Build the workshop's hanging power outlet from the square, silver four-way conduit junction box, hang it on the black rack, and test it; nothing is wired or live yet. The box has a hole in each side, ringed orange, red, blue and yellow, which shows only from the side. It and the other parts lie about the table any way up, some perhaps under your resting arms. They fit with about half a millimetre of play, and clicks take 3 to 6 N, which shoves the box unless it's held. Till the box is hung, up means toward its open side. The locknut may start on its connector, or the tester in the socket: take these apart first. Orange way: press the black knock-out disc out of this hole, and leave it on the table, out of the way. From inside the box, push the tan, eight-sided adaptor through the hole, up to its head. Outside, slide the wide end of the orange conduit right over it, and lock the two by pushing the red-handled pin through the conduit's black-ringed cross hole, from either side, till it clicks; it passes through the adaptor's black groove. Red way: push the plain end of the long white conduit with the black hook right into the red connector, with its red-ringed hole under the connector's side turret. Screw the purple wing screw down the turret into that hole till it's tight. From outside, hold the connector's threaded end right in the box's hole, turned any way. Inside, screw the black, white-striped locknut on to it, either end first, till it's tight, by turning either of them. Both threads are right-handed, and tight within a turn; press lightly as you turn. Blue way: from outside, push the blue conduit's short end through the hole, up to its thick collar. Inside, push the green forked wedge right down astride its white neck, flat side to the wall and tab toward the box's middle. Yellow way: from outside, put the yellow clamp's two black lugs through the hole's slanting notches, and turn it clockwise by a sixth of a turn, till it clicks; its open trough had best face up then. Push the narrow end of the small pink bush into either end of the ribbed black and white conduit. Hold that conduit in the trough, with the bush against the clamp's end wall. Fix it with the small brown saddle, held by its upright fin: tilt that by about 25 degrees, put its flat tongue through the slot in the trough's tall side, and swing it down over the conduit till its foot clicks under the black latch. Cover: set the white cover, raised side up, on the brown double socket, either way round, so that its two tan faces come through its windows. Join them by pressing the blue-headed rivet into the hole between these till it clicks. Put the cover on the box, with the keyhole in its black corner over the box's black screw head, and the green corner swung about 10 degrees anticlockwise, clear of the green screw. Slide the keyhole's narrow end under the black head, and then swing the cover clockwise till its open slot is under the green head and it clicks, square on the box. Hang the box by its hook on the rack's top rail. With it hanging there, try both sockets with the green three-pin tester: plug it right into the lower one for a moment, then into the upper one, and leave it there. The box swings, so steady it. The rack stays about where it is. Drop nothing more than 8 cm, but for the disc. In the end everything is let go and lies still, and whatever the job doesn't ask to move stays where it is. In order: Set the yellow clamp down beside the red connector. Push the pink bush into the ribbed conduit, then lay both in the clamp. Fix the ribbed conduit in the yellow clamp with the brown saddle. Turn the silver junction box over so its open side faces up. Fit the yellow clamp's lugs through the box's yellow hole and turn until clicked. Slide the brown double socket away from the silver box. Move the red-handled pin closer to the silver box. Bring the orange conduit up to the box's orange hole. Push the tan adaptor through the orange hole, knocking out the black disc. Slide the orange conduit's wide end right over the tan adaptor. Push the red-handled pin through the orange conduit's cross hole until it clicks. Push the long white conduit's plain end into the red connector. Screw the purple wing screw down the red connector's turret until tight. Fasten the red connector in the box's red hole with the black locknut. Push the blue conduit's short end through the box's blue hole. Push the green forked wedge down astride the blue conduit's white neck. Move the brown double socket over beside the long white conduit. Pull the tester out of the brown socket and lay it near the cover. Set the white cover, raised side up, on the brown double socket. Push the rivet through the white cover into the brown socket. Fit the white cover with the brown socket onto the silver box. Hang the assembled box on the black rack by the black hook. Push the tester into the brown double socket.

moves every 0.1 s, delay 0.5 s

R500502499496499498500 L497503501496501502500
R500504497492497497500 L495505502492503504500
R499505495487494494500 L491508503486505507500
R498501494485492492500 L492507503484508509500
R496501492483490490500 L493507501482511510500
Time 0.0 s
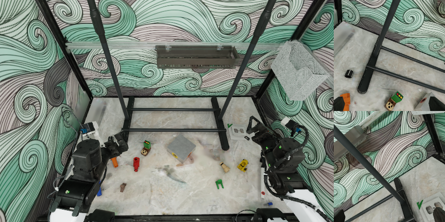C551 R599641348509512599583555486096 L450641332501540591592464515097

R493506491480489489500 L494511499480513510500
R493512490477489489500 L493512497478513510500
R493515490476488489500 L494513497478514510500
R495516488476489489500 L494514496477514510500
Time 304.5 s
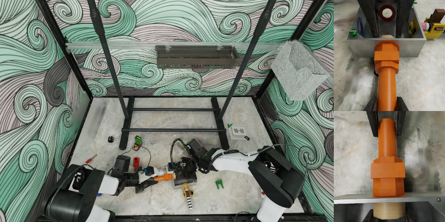C551 R514708314440579489483502599029 L492707310586550515519498402021

R506504500499501497490
R503503499499500498490 L501501500
R500501498500500499490 L501500499
R497500498500499501490 L502500499
R497500498 L502500499
R498500498
R498500498
R498500498
R498500498
R498500498
R498500498
R498500498
R498500498
R498500498 L501500499500501501523
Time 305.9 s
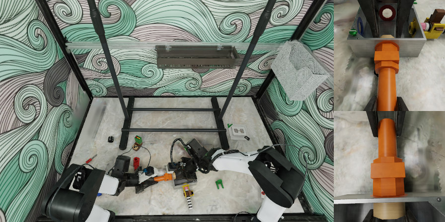C551 R514708314440579489484502599029 L492707310586549516519498402021

R498500498 L501500499500501501523
R498500498 L501500499500501501519
R498500498 L500500501
R498500498
R498500499
L499499502
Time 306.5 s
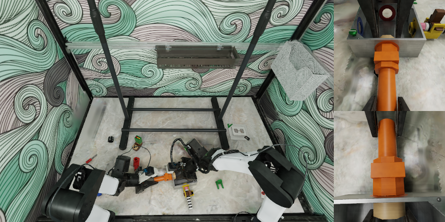C551 R514708314440579489484502599029 L492707309586549515518498402033

L499499502
hold
hold
L494498500
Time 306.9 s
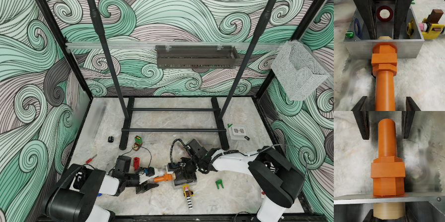C551 R514708313439579489483501599029 L493707309586549514518498402043

L488495500
L483491499
L483491496
L486491491498502498500
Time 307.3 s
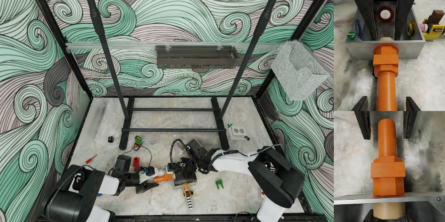C551 R514708313439579489483501599029 L493707309586550514518498402043

L491494488497503498500
L493494488497503497500
L494494490497502497500
L494493492498502496500
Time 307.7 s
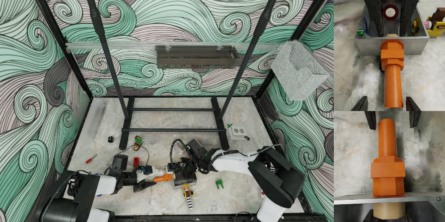C551 R514708313439579489483501599029 L490705311584551517520500402043

L494492493498502496500
L495492493498502496500
L496492493499502496500
L499493493499502496500
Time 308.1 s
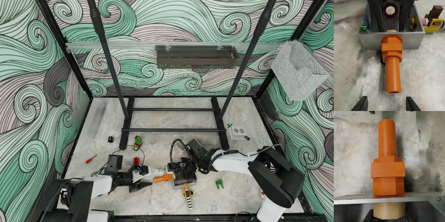C551 R514708313439579489483501599029 L485704310583552517520501402043

L501495494498502496500
L502495496498501496500
L502495498499500496500
L502495498499500496500
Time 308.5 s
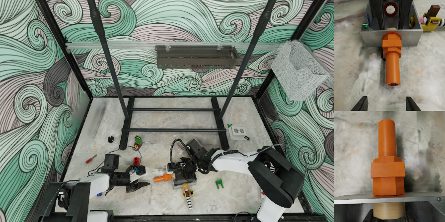C551 R514708313439579489483501599029 L482702309583552517519501402043

L502496498499500497500
L501498498
hold
hold
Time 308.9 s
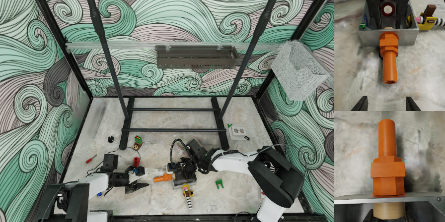C551 R514708313439578489483501599029 L482702308584552516518501402043

hold
hold
hold
L489499503498498503500
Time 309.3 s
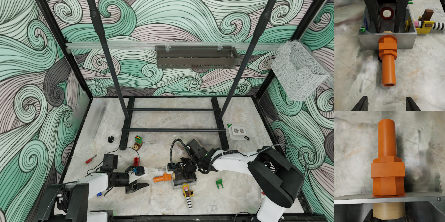C551 R514708313439578489483501599029 L482701308585550515518500402043

L479496506496495506500
L467494510495493510500
L461495510494493514500
L466500503492495513500
L465503499490495514500
L462504499489494515500
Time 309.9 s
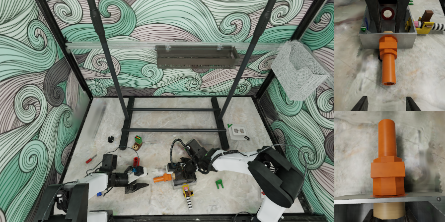C551 R514708313439578488483501599029 L481700309585550517520498402043

L465505500489495514500
L463505501489495515495
L461506501488494515495
L463506501489494514500
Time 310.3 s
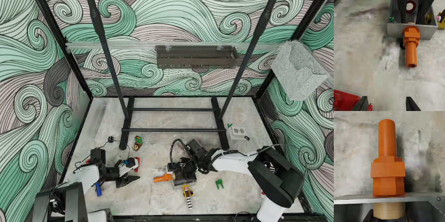C551 R514708313439578488483501599029 L469697315578558524531498405043

L461506502488494515500
L460507502487493515500
L463507502488494514500
L460507503488492514500
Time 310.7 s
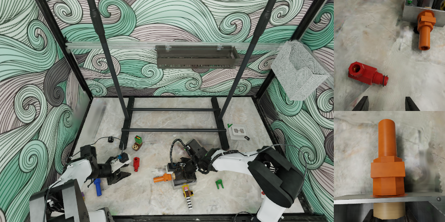C551 R514708313439578488483501599029 L458695318569568527540496408040

L458507503488491514500
L461507503488492513500
L459507504488491514495
L458508504487490514495
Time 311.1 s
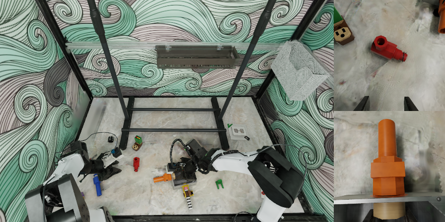C551 R514708313439578488483501599029 L446695321557577528549495413039

L461508503488491513500
L458508504488490513500
L456508504488489514500
L459508504488490513500
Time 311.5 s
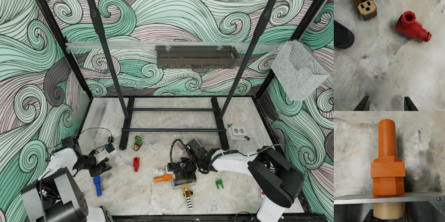C551 R514708313439578488483501599029 L434695324546585527556496417037

L461508503489490513500
L466509502490491512500
L468508500490492511500
L471508501491493510500
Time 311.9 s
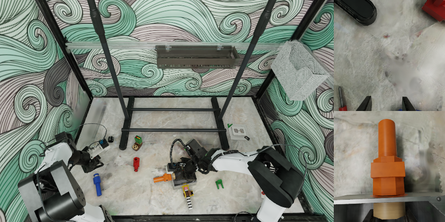C551 R514708313439578488483501599029 L423696328534591524564497423034

L475507501492494508500
L479507500493495507500
L481506499494495506500
L483506499494496506500
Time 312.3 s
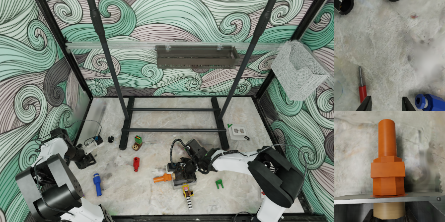C551 R514708313439578488483501599029 L413697330523595520571498429034

L483506499494496506500
L483506500494496506500
L484506500495496506500
L486505499495497505500
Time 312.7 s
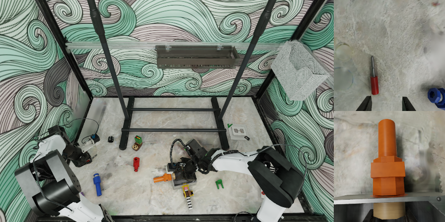C551 R514708313439578488483501599029 L407698331517597517574500433034

L489505498496498504500
L490505499496498504500
L492505498496498504500
L492505498496498504500
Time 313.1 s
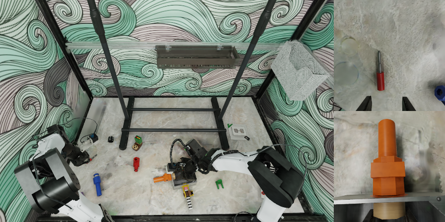C551 R514708313439578488483501599029 L404698332513598516576500434034

L492504499497499503500
L494503500497499503500
L496502500
L498501500
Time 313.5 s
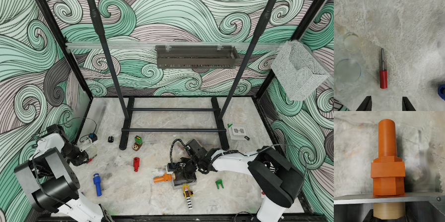C551 R514708313439578488483501599029 L403698332512598515576501435034

hold
hold
hold
hold
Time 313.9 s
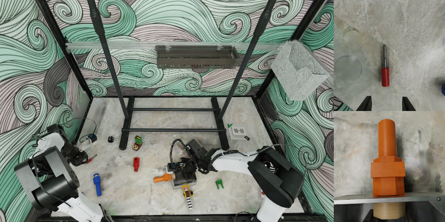C551 R514708313439578488483501599029 L402699332510599513577501436034

L502509503501501499500
L504516505502501498500
L504517505
L507518503
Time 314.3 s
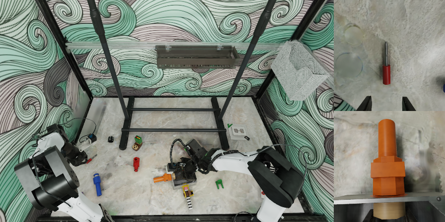C551 R514708313439578488483501599029 L401700331508599512577501437034

L508517502
L509517502501501497500
L509516502501501497500
L510514502501501497500
L510513501501501497500
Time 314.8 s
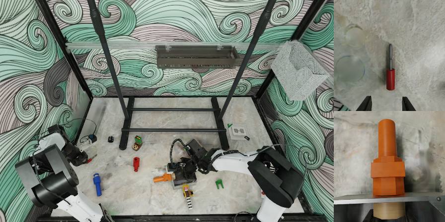C551 R514708313439578488483501599029 L400703332508599512577502437034

L510513501501501497500
L510514501501501497500
L510511500501501497500
L510508499500501497500
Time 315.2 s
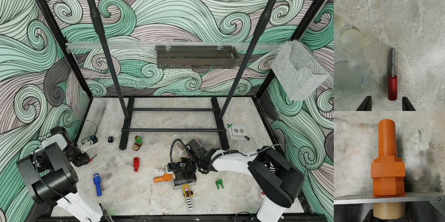C551 R514708313439578488483501599029 L400707333508599513578502437034

L510505499500501497500
L510505499500501497500
L510505498500501497500
L509505498500501497500
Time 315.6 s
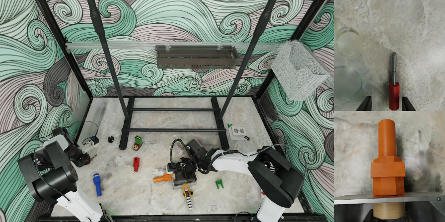C551 R514708313439578488483501599029 L400709334508599513578503437034

L508504498500501497466
L505502499500500498466
L503501500500500499487
L502501499500500499490
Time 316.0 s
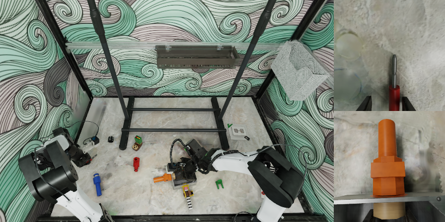C551 R514708313439578488483501599029 L400710334508599514578503437034

L502501499500500500490
L501501499500500500490
hold
hold
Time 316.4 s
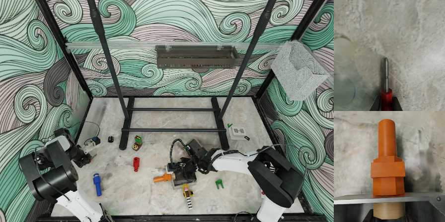C551 R514708313439578488483501599029 L402711334510599514577501437011

L501501498
L501501498
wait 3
L501501498
L501501498
L501501498
L501488498
L501476498
L507465496500499500490
L510454496501498501490
L520448495504494503490
L530448490505490503490
L537456484505488502490
L539467479504487500490
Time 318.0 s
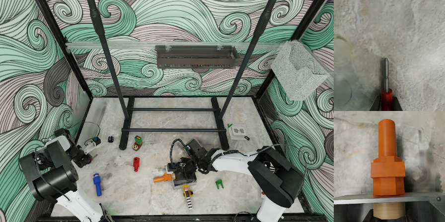C551 R514708313439578488483501599029 L403710333511599512577499437011

L535474480503486499490
L534477482504485499490
L534477483505485498490
L534477483506485498490
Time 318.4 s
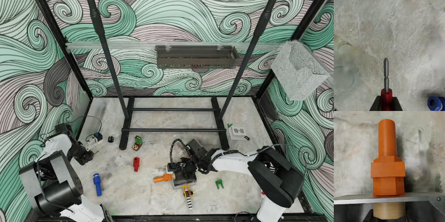C551 R514708313439578488483501599029 L411697332509598517580504439011

L533479483506484496490
L534482484506484495490
L534484484506483494490
L536487484506483492490
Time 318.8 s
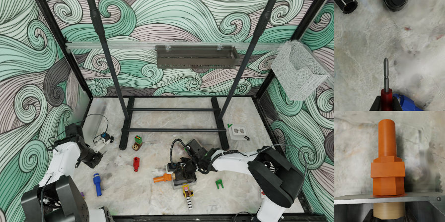C551 R514708313439578488483501599029 L425690327508597522585505448011

L535488485506483491490
L534490485506483491490
L535492486505482489490
L534494487505482488490
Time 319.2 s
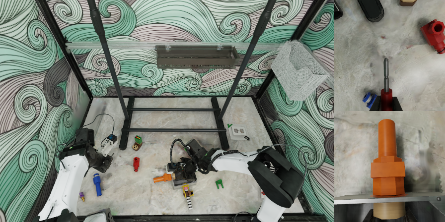C551 R514708313439578488483501599029 L438684321510595529590503457011

L531495491506481488490
L530496494506481487490
L531497497506481486490
L529496500506481486490
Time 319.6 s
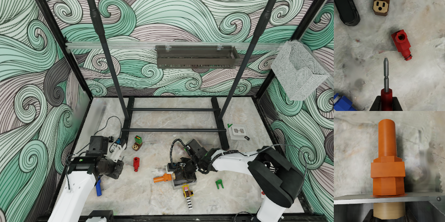C551 R514708313439578488483501599029 L453682315517593534594496466011

L530497502506482484490
L532498503506481483490
L529497505506483484490
L532498505505483482490
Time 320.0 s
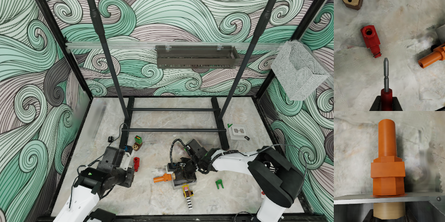C551 R514708313439578488483501599029 L466684308525590535595483474011

L534498507504483480490
L532497508504484481490
L534497508503485480490
L538498508503485479490
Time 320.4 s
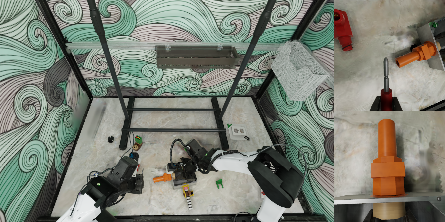C551 R514708313439578488483501599029 L477688302534587535594470483011

L530496510503487483490
L531496510502488482490
L533494512502488480490
L529492511503490482490
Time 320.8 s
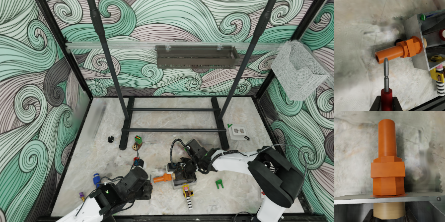C551 R514708313439578488483501599029 L487693298543583535590457493011

L527493511503491484490
L527490512504491484490
L526491511504493485490
L522491511504493486490
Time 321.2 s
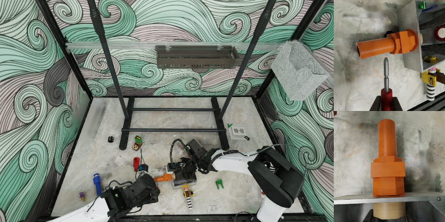C551 R514708313439578488483501599029 L495699295549580533585447503011

L518486514505493488490
L516485513505494489490
L515487513505495490490
L513491511505496491490
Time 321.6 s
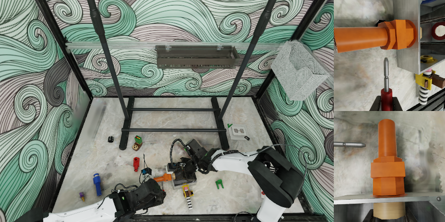C551 R514708313439578488483501599029 L500702293554578532580440509011

L512493510504496492490
L514491509504496492490
L515489510505496492490
L513488510505497492490
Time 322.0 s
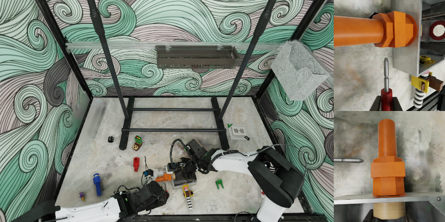C551 R514708313439578488483501599029 L505704293559574532575435513011

L509487512506497493490
L507486512506497494490
L507486512506497495490
L506487512505497495490
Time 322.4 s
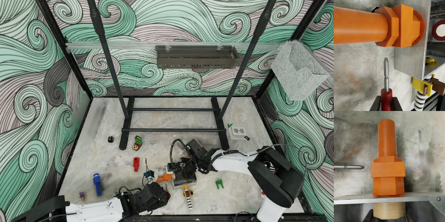C551 R514708313439578488483501599029 L506707292560574531573434515011

L506487511505497495490
L505488510505497496490
L504490509504497497490
L503492507503498498490
